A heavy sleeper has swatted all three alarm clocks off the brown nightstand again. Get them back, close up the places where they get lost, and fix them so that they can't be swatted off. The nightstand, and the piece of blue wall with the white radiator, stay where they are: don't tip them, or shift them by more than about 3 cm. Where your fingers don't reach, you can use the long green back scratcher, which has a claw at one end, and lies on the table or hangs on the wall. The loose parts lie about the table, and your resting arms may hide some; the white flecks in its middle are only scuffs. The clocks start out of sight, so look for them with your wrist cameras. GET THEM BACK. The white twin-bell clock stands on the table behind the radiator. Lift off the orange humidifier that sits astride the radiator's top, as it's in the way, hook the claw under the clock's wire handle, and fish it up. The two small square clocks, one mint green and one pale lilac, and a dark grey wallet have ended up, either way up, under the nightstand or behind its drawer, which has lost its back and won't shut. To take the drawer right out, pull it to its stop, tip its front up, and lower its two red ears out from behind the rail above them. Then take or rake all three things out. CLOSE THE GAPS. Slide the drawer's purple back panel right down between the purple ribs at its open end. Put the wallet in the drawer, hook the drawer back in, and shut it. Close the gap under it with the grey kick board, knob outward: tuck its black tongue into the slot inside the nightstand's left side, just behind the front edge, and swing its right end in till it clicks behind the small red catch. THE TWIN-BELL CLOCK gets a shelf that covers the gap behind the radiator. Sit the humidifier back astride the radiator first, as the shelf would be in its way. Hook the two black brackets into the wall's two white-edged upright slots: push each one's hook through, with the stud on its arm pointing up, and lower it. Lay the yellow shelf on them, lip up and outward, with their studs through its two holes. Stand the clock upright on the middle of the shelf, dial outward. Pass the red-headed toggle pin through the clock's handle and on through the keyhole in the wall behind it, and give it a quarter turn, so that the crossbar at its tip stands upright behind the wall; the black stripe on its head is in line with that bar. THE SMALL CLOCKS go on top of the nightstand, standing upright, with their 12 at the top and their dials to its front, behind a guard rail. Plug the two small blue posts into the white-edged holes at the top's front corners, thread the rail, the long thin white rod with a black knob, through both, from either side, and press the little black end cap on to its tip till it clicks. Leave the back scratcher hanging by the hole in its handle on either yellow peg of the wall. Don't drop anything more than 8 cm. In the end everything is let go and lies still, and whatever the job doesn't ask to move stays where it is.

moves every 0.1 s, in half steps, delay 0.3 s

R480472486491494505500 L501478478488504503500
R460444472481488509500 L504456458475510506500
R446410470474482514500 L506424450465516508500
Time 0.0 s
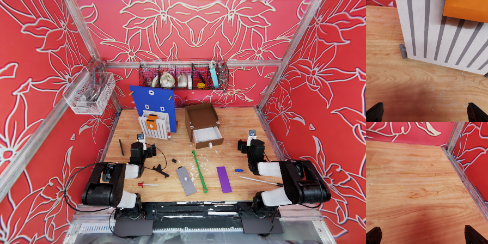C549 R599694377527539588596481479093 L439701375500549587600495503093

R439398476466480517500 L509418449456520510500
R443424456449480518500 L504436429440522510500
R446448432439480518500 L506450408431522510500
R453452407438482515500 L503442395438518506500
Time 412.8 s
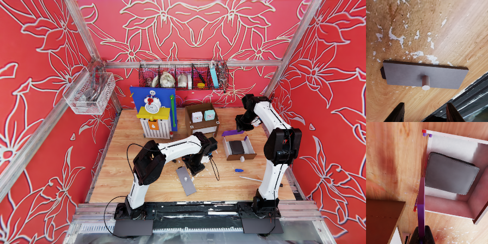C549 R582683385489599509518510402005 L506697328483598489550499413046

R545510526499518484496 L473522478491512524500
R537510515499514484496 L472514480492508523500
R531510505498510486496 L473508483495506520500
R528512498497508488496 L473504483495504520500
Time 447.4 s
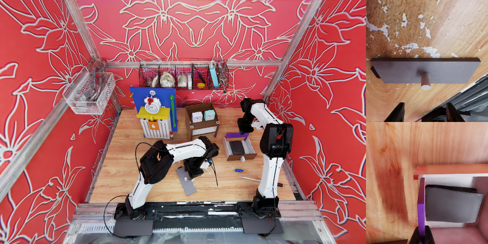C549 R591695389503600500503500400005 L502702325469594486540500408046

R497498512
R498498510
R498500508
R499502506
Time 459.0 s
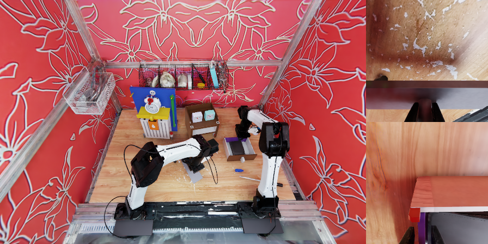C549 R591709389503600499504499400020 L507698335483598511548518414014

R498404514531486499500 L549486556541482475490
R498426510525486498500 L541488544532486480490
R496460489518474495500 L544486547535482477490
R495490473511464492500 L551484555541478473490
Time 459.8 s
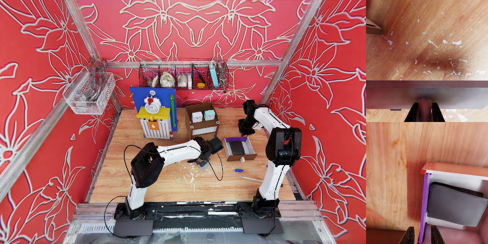C549 R590693387500599514513514402020 L517696349495592539564533431014

R489494471518442484500 L554482563549468461490
R489498471518442484500 L553480560549468461490
R489500471518442484505 L551484557547468460490
R491502472517442482505 L545490554546468459490
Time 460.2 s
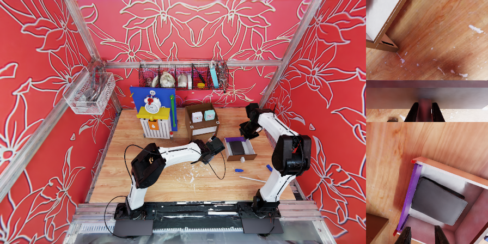C549 R590690378500598519538518409028 L522694357502581558577536448014

R490506473517442482506 L541492550544466459490
R490508473518442480500 L539488549545466457490
R491512472518442480500 L539486545545466457490
R491512472521442479500 L536484541544466454490
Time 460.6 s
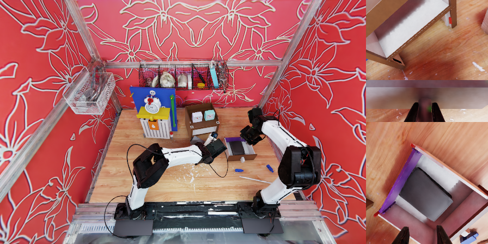C549 R589689370500597526560521423033 L527692364505568573588532465014

R493514472521442479505 L532486539542466453490
R492516474520444476505 L529490538542468453490
R493518477520444476505 L533502547538468456490
R492522479520444476500 L539514554537470460490
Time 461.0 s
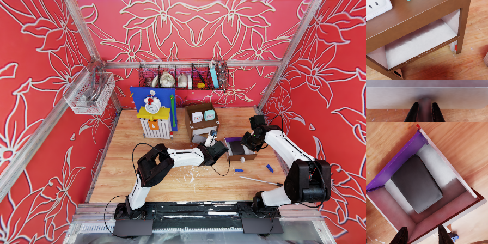C549 R588689362499595532579520442036 L531691370504554584596521482014

R495524478521446474500 L533510542528478469490
R495526478521446474500 L527494526521484474490
R494528480521446474500 L525494518518490475490
R495528482522446473500 L529512518519494474490
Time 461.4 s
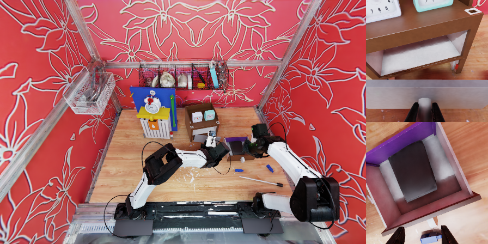C549 R587692355499592538592516465042 L534694375500542591600509496014

R494534480518452475500 L524542524516496481490
R494534480516460479500 L513560528510496487490
R495528487512470484500 L505558527508496493490
R496516500510480489500 L500546529508496493490
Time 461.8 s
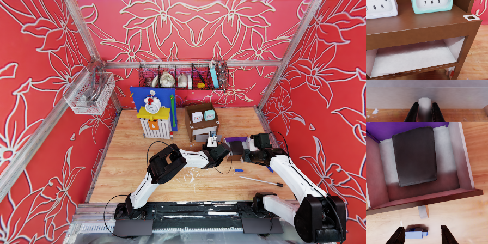C549 R587696347499590545599507488042 L537695378501537593600501498014

R497508512510486493500 L501536527508498493490
R497506516509492495500 L504534524505500494490
R496506514506494496500 L504534520504500495490
R498506514506494496500 L502532519
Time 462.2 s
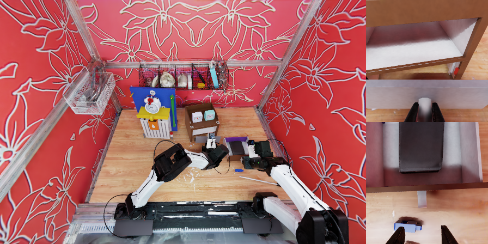C549 R587700343498588547600502501042 L537703381500536593600500500014

R496506514505494498500 L503528517504498495490
R497506512505496498500 L502524519504498495490
R498504508 L502524519504498495490
R499502506 L504520520505498494490
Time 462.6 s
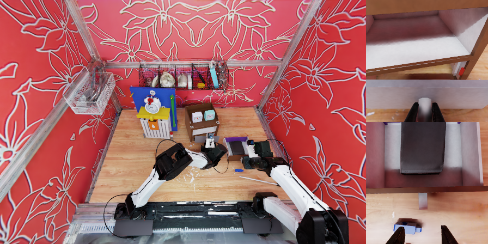C549 R586700344498587549600501503042 L536706383500536593600500500014

L506516516505498494490
L510510511506498492490
L513506510506498492490
L514506509506500492490
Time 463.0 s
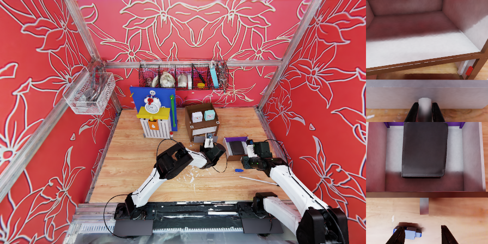C549 R586700345498586550600500505042 L534709385499537593600502501014

L514506509506500492490
L514506509506500492490
L510506507505498494490
L508498506504498495490
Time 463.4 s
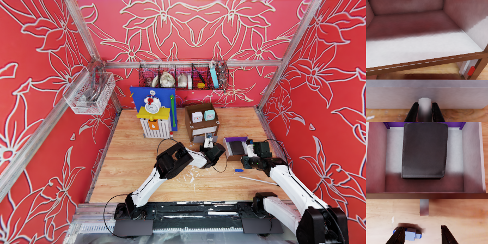C549 R586700345498586551600500505042 L534709385499537593600501501014

L505494504
L501494503
hold
hold
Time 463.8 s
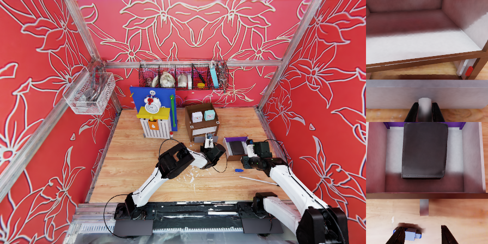C549 R586700345498586551600500505042 L536710386499535594600499501014

hold
hold
hold
hold
hold
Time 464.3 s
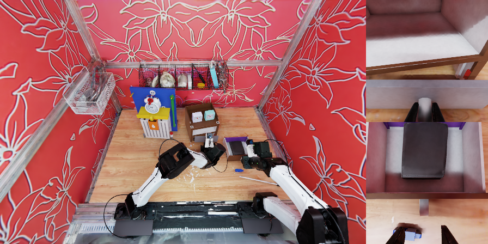C549 R586700345498586551600500505042 L536710387499534594600498501014

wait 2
L498510499
L497516501501502503490
L496514509
L495508515
L493504514
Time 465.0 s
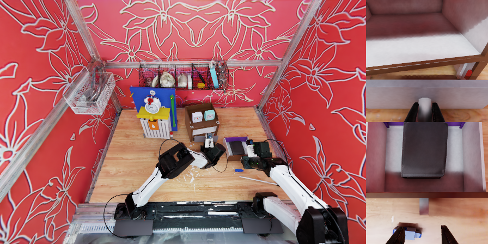C549 R586700345498586550600500505042 L536710387499534594600498502014

L489504510
L489506506
L488506501
L486508502
